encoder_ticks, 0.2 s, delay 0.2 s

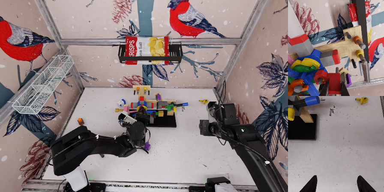R joints 7 54 59 -58 5 6, 248 -287 214, 60 0 -80, 0 -100 -1, 58. L joints -56 98 44 56 -55 -74, 349 33 212, 100 -2 0, -1 -26 97, 16. Camera -120 -6 802, 70 4 -72, 3 -100 -2
2133,2659,2721,1384,2103,2111,58,1412,3166,2544,2688,1423,1208,16

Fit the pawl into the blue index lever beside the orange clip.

2133,2659,2721,1384,2103,2111,58,1400,3189,2556,2695,1402,1474,0
